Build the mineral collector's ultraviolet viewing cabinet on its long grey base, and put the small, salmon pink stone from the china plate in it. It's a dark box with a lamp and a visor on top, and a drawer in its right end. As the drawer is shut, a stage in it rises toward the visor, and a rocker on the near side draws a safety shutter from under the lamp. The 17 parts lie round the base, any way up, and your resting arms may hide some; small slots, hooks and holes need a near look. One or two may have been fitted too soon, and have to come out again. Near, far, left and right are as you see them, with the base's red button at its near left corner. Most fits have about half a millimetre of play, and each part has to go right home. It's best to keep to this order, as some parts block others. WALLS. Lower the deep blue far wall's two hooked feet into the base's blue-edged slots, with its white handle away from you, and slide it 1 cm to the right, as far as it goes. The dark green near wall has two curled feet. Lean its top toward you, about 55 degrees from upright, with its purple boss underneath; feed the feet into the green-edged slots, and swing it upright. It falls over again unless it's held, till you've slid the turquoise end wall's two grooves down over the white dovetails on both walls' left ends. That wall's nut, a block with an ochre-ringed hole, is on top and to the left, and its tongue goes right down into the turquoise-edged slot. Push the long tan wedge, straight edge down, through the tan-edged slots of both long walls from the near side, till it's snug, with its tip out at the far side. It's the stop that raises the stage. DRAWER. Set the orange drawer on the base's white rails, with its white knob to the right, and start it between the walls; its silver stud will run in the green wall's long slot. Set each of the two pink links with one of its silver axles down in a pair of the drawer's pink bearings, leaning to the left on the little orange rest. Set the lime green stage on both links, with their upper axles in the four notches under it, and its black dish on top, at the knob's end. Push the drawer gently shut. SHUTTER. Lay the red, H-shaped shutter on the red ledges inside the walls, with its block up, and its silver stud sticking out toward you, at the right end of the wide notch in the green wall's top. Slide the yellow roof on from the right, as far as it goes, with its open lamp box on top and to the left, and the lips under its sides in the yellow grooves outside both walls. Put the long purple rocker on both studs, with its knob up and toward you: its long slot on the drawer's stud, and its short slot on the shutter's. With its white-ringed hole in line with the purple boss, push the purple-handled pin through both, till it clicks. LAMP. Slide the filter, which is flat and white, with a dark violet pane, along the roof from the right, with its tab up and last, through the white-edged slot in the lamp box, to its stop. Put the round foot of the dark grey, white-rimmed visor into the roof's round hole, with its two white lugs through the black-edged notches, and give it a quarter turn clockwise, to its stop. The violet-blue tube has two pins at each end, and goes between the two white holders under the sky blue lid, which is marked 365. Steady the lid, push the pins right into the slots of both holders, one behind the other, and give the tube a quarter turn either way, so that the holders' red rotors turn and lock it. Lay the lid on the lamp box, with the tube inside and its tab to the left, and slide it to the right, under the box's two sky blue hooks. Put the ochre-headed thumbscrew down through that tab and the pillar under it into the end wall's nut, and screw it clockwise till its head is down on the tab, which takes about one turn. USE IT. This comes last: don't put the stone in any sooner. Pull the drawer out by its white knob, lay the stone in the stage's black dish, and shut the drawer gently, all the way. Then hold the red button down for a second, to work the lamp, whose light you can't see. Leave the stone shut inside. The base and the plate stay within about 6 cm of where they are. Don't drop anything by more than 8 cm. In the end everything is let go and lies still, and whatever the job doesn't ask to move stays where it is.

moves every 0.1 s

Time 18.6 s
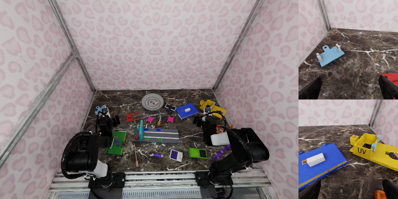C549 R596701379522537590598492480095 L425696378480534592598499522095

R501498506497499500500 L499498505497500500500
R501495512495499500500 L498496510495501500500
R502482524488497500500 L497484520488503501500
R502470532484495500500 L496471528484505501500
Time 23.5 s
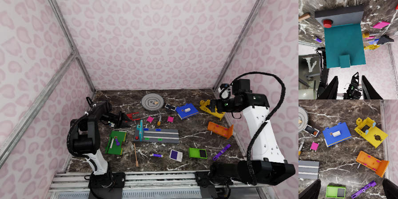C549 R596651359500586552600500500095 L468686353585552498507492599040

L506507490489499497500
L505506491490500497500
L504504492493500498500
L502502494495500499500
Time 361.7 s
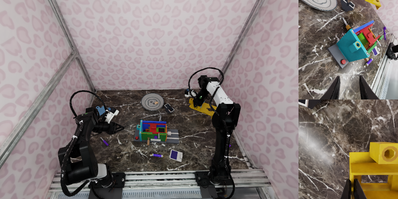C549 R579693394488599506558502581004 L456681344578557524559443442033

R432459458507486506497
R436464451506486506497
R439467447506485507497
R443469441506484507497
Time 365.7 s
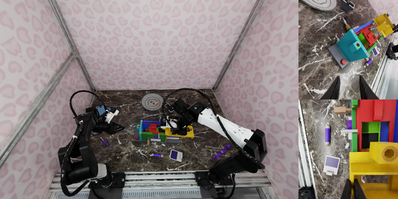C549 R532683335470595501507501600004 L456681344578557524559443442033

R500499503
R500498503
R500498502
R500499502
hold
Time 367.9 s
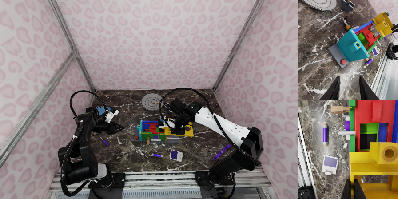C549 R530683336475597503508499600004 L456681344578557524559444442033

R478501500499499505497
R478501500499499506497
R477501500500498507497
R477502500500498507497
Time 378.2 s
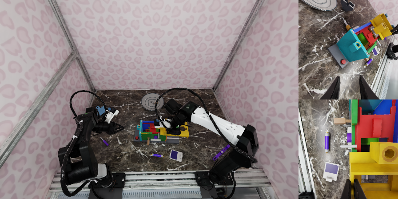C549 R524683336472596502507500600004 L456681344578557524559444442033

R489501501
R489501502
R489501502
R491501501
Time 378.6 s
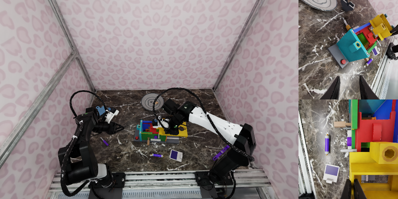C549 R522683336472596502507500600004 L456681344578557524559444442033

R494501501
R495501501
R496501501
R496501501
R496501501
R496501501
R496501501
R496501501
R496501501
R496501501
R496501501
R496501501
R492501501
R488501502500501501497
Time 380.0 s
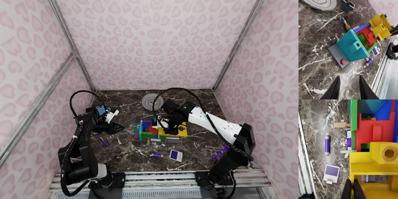C549 R521683336473596502507500600004 L456681344578557524559444442033

R483501502
R481501502
R481501502
R480500502
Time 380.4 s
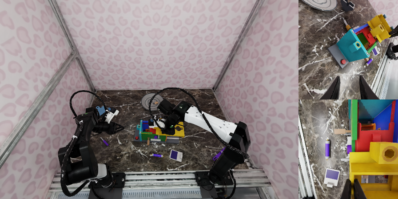C549 R516683336473596502507500600004 L456681344578557524559444442033

R479500502
R479500503499500501497
R485500502
R487501502
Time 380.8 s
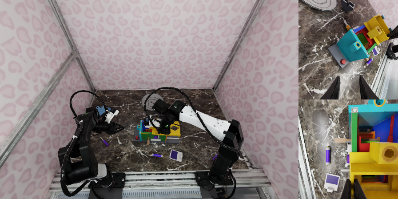C549 R510683337473596502507500600004 L456681344578557524559444442033

R491501501
R490501501
R492501501
R493501501
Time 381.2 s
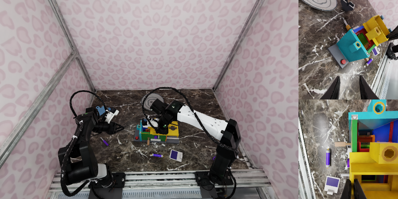C549 R508683337473596502507500600004 L456681344578557524559444442033

R492501501
R491500501500500501497
R493500501
R496501501
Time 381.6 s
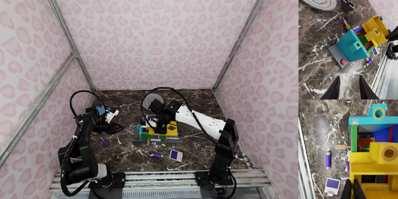C549 R506683337473596502507500600004 L456681344578557524559444442033

R497501501
R498501501
R498501501
R498500501
R498501501
R497501501
R498500501
R498500501
R498500501
R498500501
R498500501
R498500501
R495500501
R492500501
R488500501
R486500501
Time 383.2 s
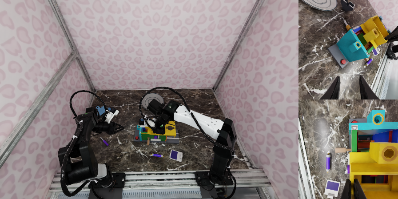C549 R503683337472596502507500600004 L456681344578557524559444442033

R486500501
R487500501
R493500501
R495500501
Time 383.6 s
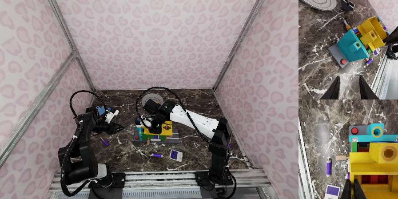C549 R498683337471596502506500600004 L456681344578557524559444442033

R496500500
R494500500
R497500500
R498500500
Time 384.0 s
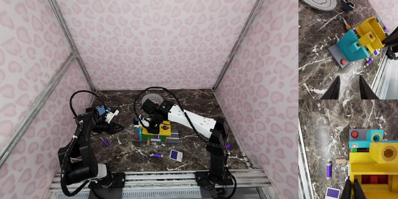C549 R496683338470595502506500600004 L456681344578557524559444442033

R497500500500500499497
R497500500
hold
hold
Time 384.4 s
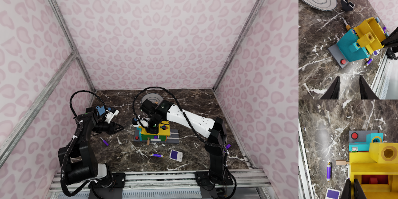C549 R494683338470595502507500600004 L456681344578557524559444442033

hold
R502500500
R502500500
R502500500
R502500500
R503500500
R503500500
R503500500
R503500500
R503500500
R503500500
R501500500
R499499501
R497499501500500501497
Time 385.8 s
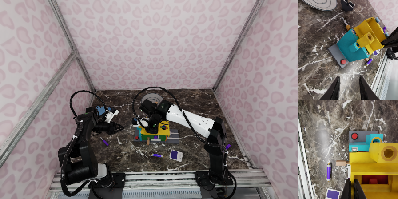C549 R494683338470596502506500600004 L456681344578557524559444442033

R495499501
R493499500
R491499500
R490500500
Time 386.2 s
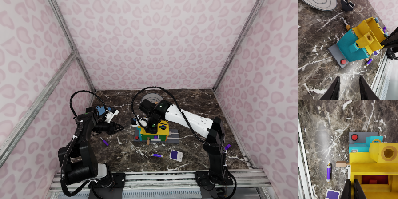C549 R493683338471596502506500600004 L456681344578557524559444442033

R490499500500500502497
R492499500
R491499500
R492500500
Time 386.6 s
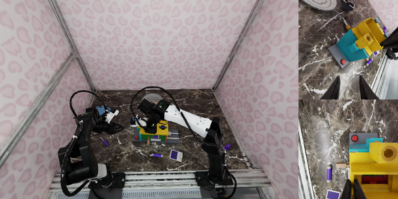C549 R492683338471596502506500600004 L456681344578557524559444442033

R492500500
R492500500
R492500500
R492500500
R492499500
R492500500
R492500500
R492499500
R492499500
R492500500
R492499500
R492500500
R494500500
R495500500500500501497
R496500500
R497500499500500499497
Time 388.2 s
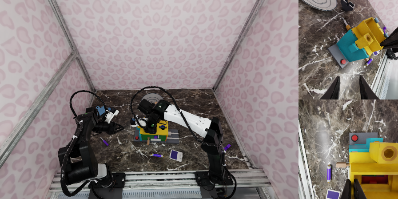C549 R492683338472596502506500600004 L456681344578557524559444442033

R497500499
R498500500
R497500500
R497499500
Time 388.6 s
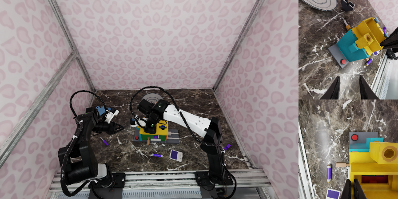C549 R492683338473596502506500600004 L456681344578557524559444442033

R497499500
R497499500
R496499500
R496499500
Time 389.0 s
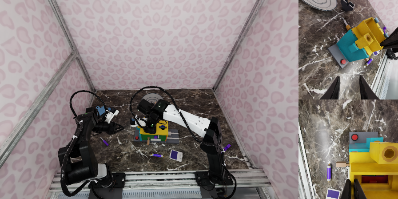C549 R492683338473596502506500600004 L456681344578557524559444442033

R495500500
R494500500
R493500500
R491499500
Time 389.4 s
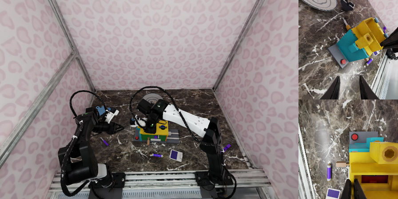C549 R492683338474597502506500600004 L456681344578557524559444442033

R491499500
R490499501
R490499500
R490499500500500503497
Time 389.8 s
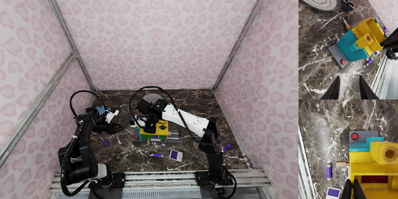C549 R492683338476597502506500600004 L456681344578557524559444442033

R490499501500500503497
R490499501500500504497
R490499500500500504497
R490499500501500504497
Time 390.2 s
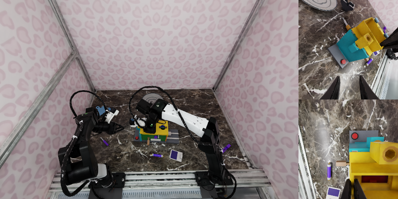C549 R492683338476597502506500600004 L456681344578557524559444442033

R490499501501500504497
R490499501500500504497
R490499501500500504497
R490499501500500504497
R490499500500500504497
R490499501501500504497
R490499501501500504497
R492499501500500504497
R494499501500500503497
R496499501
R499499501
R500498501500500502497
R502498501
R503498501
R504497501
R504497501
R504497501
R503497500
R502497499500500501497
R501497499
R501497499
R499497500
R498497500
R496497500
R494497500
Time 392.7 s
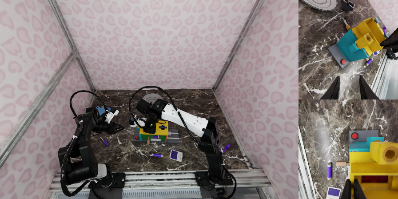C549 R492683338477597501507500600004 L456681344578557524559444442033

R494497500
R493497500
R492497500
R491496501500499503497
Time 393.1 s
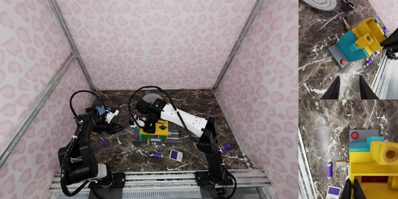C549 R492683338478598501507500600004 L456681344578557524559444442033

R491496501500499503497
R491496501500499504497
R491497500501499504497
R491496501501499505497
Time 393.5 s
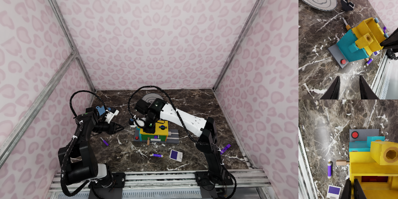C549 R492683338479598501507500600004 L456681344578557524559444442033

R491496501501499505497
R491497501501499505497
R491497500501499504497
R491497501501499504497
R491497501501499505497
R491497501501499504497
R491497501501500504497
R496496500
R496496500500500503497
R496496500500500503497
R496496501500500503497
R496497500500500503497
R496497500500499503497
R496496501500500503497
R496496500500499503497
R496497500500499503497
R496496500500500503497
R498498500500500502497
R500500500500500500497
R500500500500500500516
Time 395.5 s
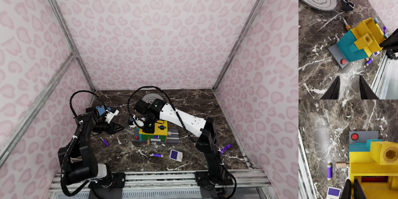C549 R491683338478597502507500600005 L456681344578557524559444442033

R500500500500500500516
R501499500500500500513
R509497502
R509497503
R508497502
R508497502
R508497502
R507497502
R507497501
R506497500
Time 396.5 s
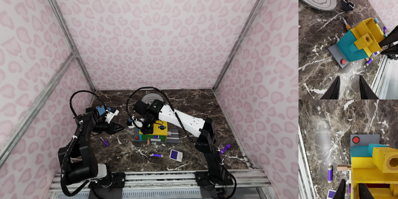C549 R489684337476597501506500600018 L456681344578557524559444442033

R505497500
R505497500
R504497500
R503497500
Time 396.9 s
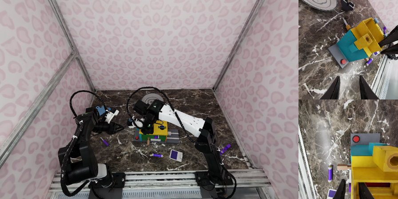C549 R489684337477597501506501600018 L456681344578557524559444442033

R502496500
R502496501
R501497501
hold
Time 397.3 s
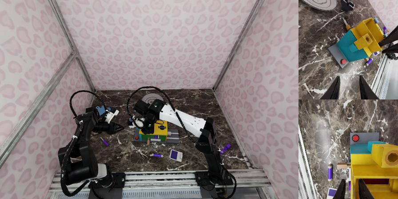C549 R490683337477597502506500600018 L456681344578557524559444442033

hold
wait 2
R512495494497500496500
R524488489494500491500
R518473500498504496500
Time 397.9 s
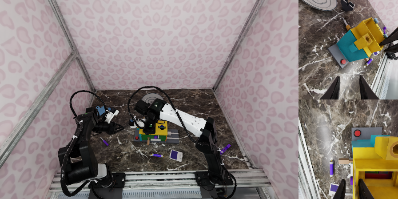C549 R493681336481598499507502600018 L456681344578557524559444442033

R504458513503509504500
R517467528505519505515
R535481537503528503515
R560496540500536499509
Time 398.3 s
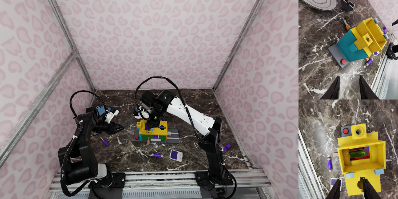C549 R501671344478597506525499597033 L456681344578557524559444442033

R569498541500540500500
R572499534501541501500
R571499530502542502500
R571503523503542502500
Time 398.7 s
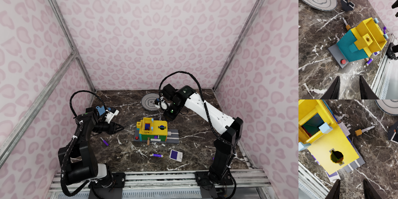C549 R528671354485598513564499577033 L456681344578557524559444442033

R572506518503543502500
R574510511503544501500
R574512506504545502500
R573515498504545501500
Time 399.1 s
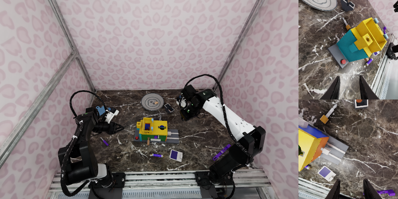C549 R555674355493598519591499540034 L456681344578557524559444442033

R573518493504546501500
R570521486505546501500
R568525482505547501500
R564529474506547500500
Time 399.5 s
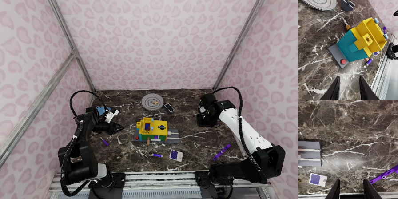C549 R580682346503598521600498493034 L456681344578557524559444442033

R561531471506547500500
R555535465506547499500
R552537463506547498500
R543540460505544498500
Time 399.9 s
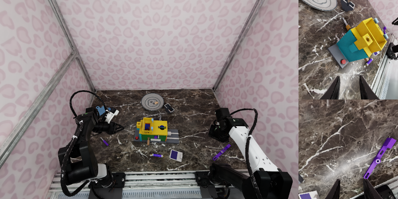C549 R599694330514597519584498446034 L456681344578557524559444442033

R537541459504542498500
R527536465503534498500
R520531470502527498500
R514521482502518497500
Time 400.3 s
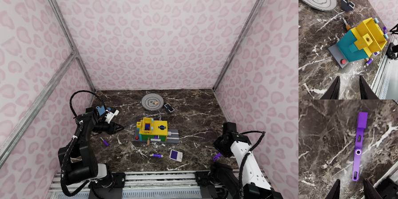C549 R606706316520597513560499420034 L456681344578557524559444442033

R510515489501512498500
R507507497501506498500
R506503501500503498500
R504501503
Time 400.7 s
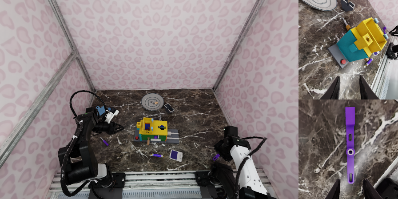C549 R608708313522597513555499416034 L456681344578557524559444442033

R504501503
R504501503
R504501503
R503501503
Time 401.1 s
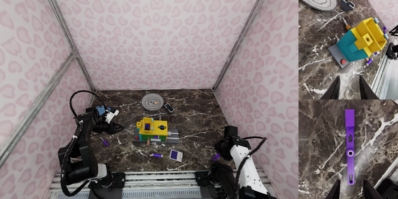C549 R608708314523597513554499416034 L456681344578557524559444442033

R502501502
hold
hold
hold
